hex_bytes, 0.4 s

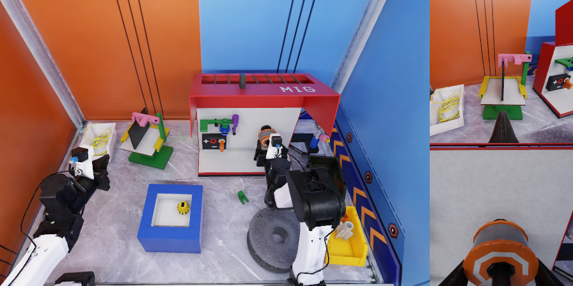R 207 722 620, 0 -2 100, 100 1 0, 71. L -329 616 463, 25 8 96, 97 1 -25, 0. Camera 873, 0 76 65, 100 0 0

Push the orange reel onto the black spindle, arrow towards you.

7F47FF89C800800800AF5800800800800800800FFF
